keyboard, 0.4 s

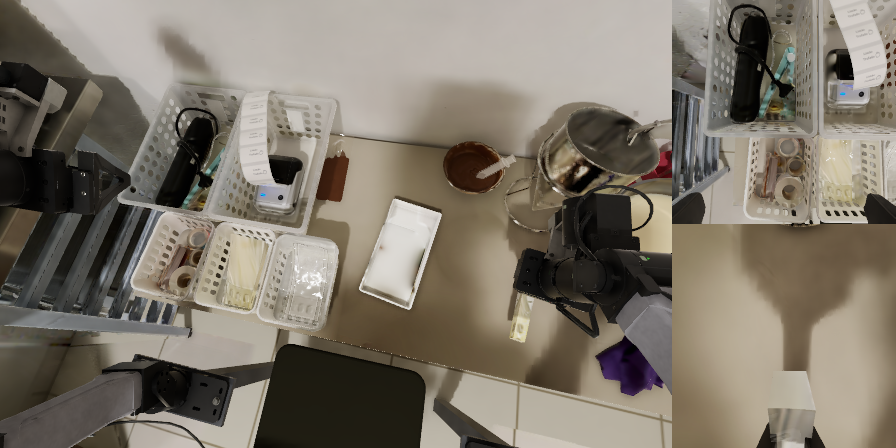R 279 599 112, 6 98 19, 94 1 -35, 14. L -355 352 212, 10 86 50, 98 0 -19, 92. Camera 671, -9 93 35, 100 10 0

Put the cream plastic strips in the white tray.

R> a48 r16 w25 x6
